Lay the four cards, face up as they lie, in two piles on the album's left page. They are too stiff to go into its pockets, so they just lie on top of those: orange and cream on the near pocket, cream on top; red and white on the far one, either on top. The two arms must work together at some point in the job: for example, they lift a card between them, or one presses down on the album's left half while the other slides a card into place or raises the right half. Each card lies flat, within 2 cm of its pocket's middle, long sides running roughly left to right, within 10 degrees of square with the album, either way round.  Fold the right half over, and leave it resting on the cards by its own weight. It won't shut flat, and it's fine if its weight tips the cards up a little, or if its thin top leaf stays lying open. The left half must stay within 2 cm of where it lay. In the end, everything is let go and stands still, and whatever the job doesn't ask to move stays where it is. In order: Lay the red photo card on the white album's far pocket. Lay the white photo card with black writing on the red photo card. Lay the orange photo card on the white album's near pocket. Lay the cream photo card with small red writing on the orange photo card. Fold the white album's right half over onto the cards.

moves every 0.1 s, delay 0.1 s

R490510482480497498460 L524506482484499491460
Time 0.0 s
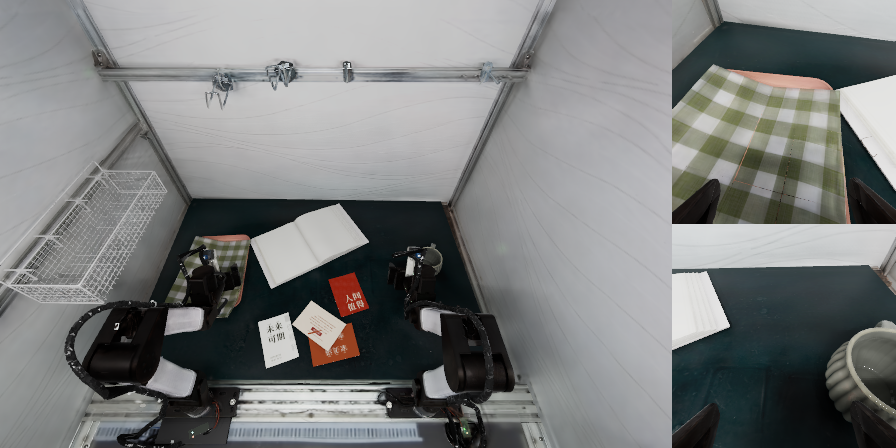C551 R560705372499545589600503500093 L403709371485547587598498519092

R480520463460495497460 L548512465469499481460
R470506464457493496468 L571498467468501476460
R466494468461492496489 L576488473472501474460
R468500467462492496494 L577496474471501474460
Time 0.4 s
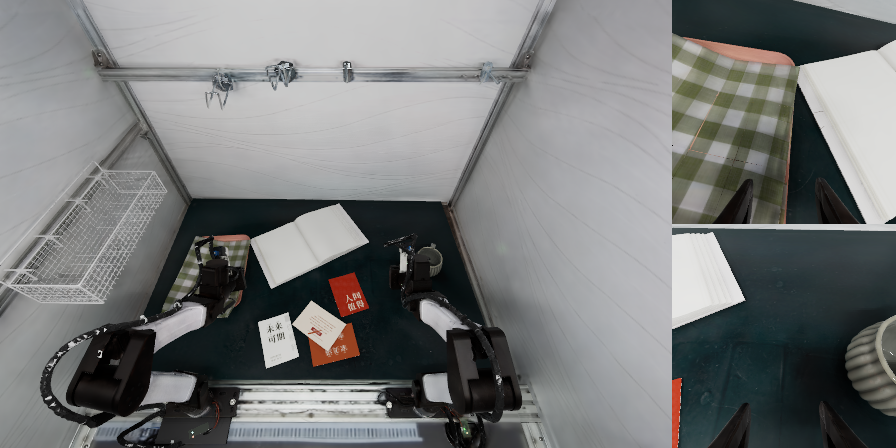C551 R551702368493568573600502508044 L424704366501565576598483514026

R470504466461493496500 L579501473471502474474
R469509468461493496500 L582502475472503474491
R468511469462493497500 L584504477473504474500
R467514469463492497500 L585505479473505474500
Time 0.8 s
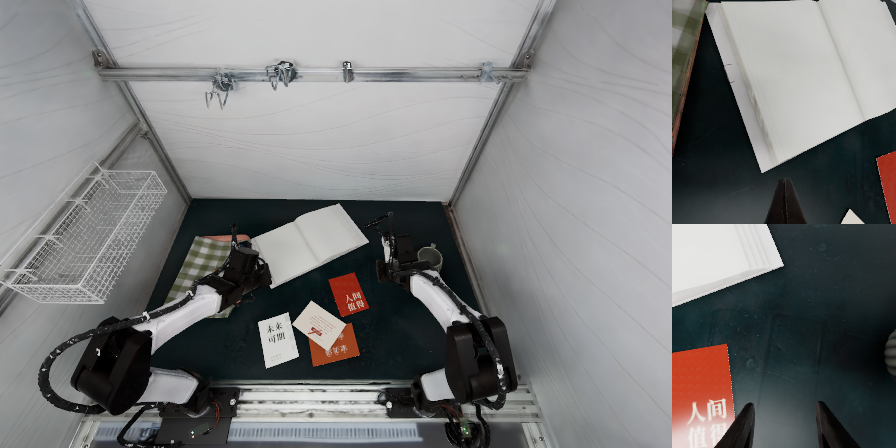C551 R540701364489587547599503517044 L451703360524579557592463513000

R467515470464492497500 L586505481474505473500
R465519473465492498500 L588507483475506473500
R465522474467492498500 L589508484476507472500
R467529480471493499500 L580522485478506477500
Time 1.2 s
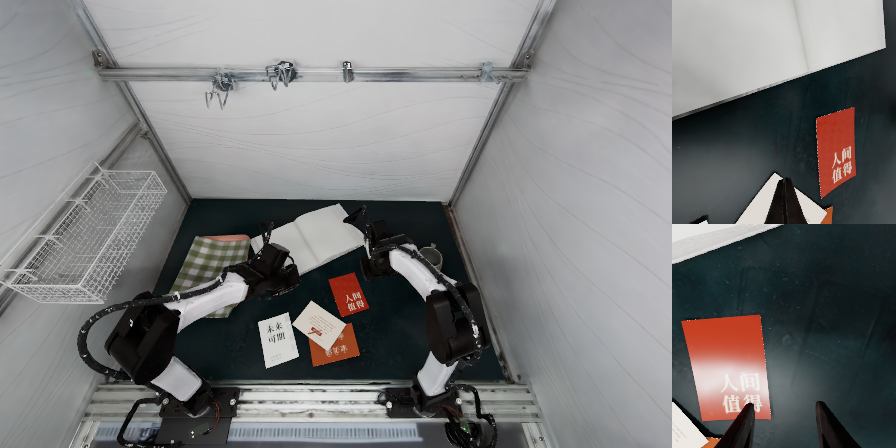C551 R528706361488598517597507525044 L477707354546582534583447517000

R469534485474493498500 L571533487481506482500
R480524488482496499500 L547523493488504488500
R490512489488498500500 L527507499494502491500
R497499490494500501500 L514490505499500492500
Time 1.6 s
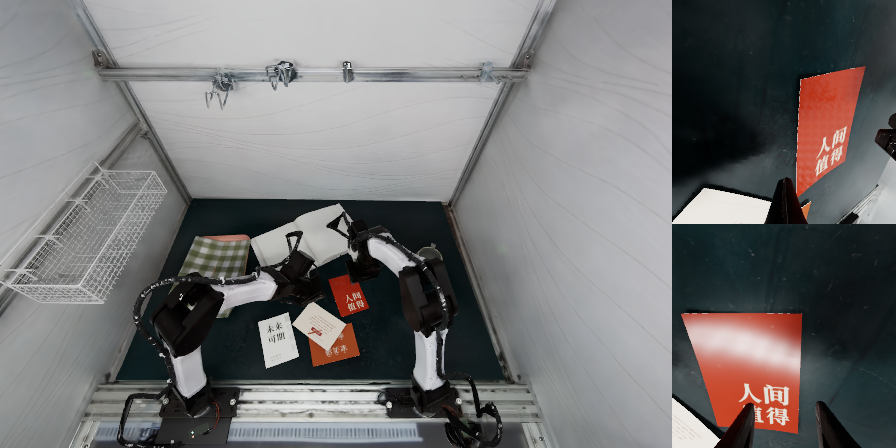C551 R520716360489599499595511529044 L493719348555582516578442523000

R498494493496500501500 L510485509502499494500
R498494495497500501500 L508487508501499495500
R498494495 L507489507501499496500
R499496496 L505491506501500497500
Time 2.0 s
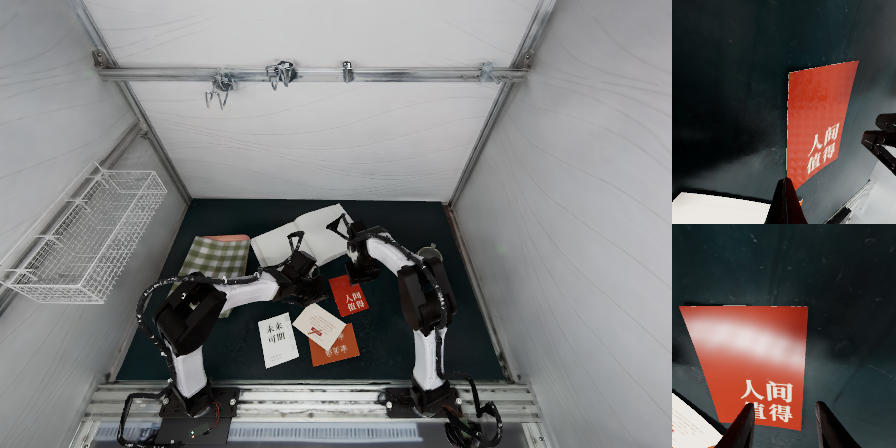C551 R520715359489599497595512529044 L495717350559579516576439523000

R499497496 L502495503
R500499497
hold
hold
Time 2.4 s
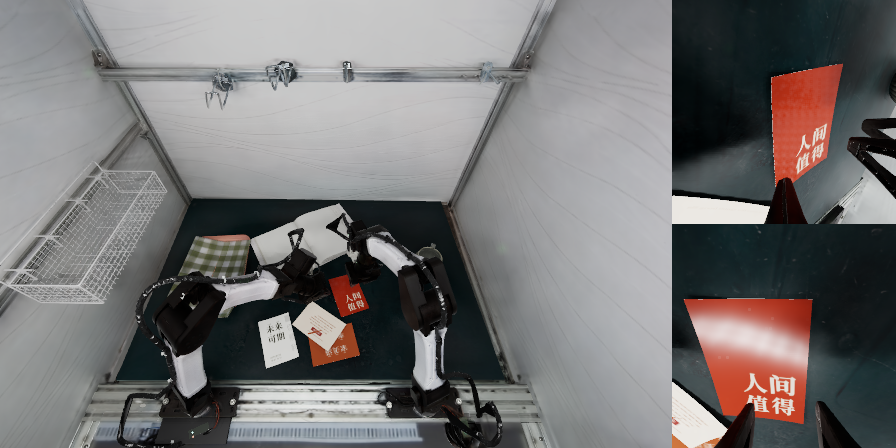C551 R520715358488599495595513528044 L496715350560578517575438523000

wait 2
R502508500 L504510499500498500500
R503515499501498500500 L508517498
R505520498 L511523497500497501500
R505518498 L506524496499498502500
R504517500 L503524494499499503500
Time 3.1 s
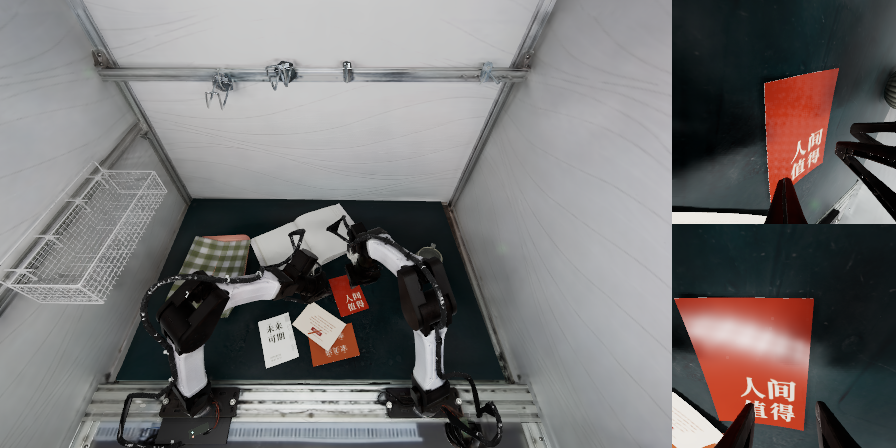C551 R520718357488599494595513529044 L498718351561577518573436525000

R502518501 L499521496
R503518499 L498521496
R503518498 L495523494499499504500
R504518498 L494524493498499505500
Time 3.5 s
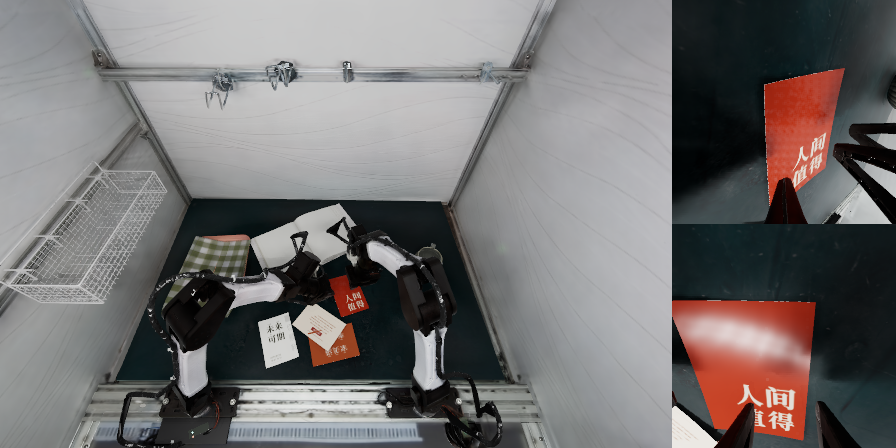C551 R520720358488599496595513529044 L499719351562576519572436524000

R504518497 L493524492498499505500
R504518497498499498500 L492524491497499505500
R504518496498499498500 L492525490497499506500
R505517496498499498500 L492523491497499505500
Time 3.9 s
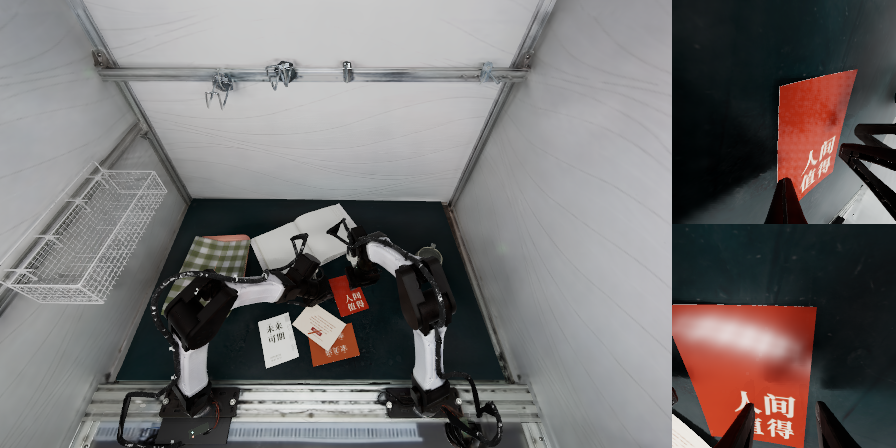C551 R520721358487599497595513529044 L498722351561578518573437526000

R505515496498499498500 L493520492498500505500
R505514496498499498500 L494518492498500504500
R505513497498499498500 L495517493499500504500
R506513496497499498500 L495517493499500504500
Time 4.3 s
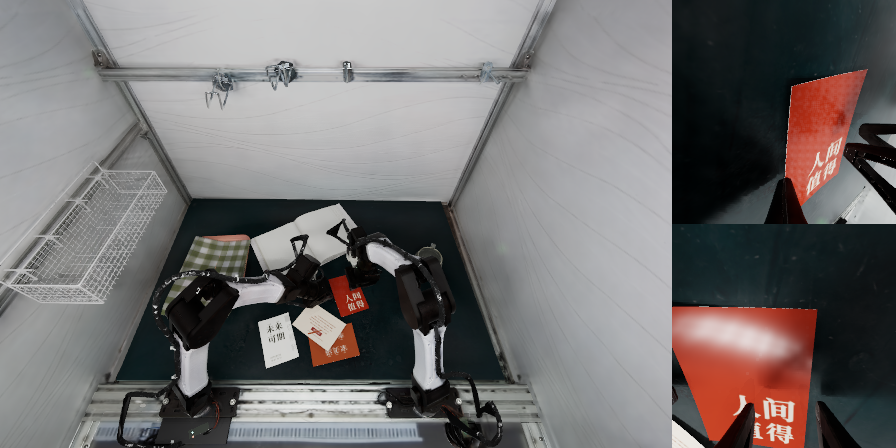C551 R520722358487599497595513529044 L498723351560578518574437526000

R506513496497499498500 L495517493499500504500
R505511496498499498500 L495515493498500504500
R503507497 L498508495
R502502500 L497507495
